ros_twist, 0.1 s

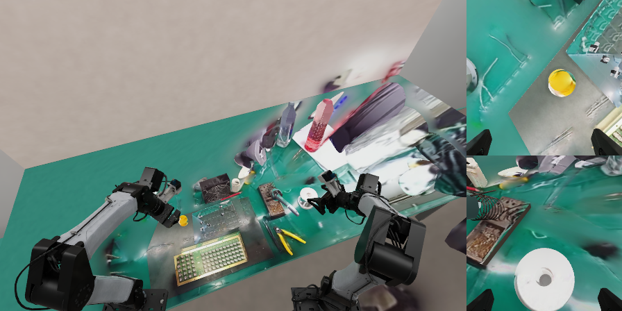R 350 -343 99, 58 55 -60, 66 -75 -5, 94. L 270 239 103, 21 -13 -97, -55 -83 -1, 93. Camera -103 -30 876, 65 2 -76, 0 -100 -2

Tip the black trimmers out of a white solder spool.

right_twist: {linear: {x: 0.000, y: -0.003, z: -0.004}, angular: {x: -0.02, y: -0.01, z: 0.01}}
right_gripper: {position: 0.095}
left_twist: {linear: {x: 0.000, y: 0.000, z: 0.000}, angular: {x: 0.00, y: 0.00, z: 0.00}}
left_gripper: {position: 0.094}
